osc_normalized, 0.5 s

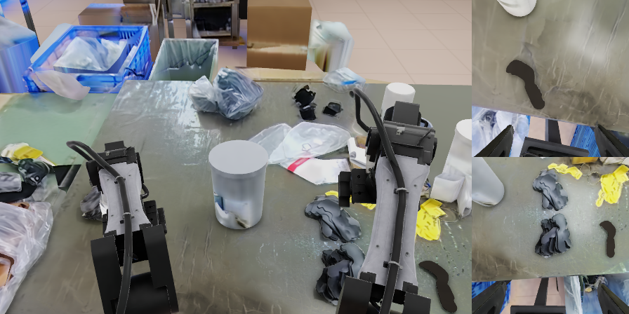R 269 -213 309, 47 -3 -88, -2 -100 2, 92. L 252 257 178, 21 1 -98, 30 -95 5, 81. Camera -343 -8 856, 80 7 -59, 9 -100 0

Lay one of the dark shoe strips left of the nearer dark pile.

[0.000, 0.000, 0.000, 0.000, 0.000, 0.000, -1.00, -0.065, 0.145, -0.348, -0.054, 0.182, 0.203, -0.57]
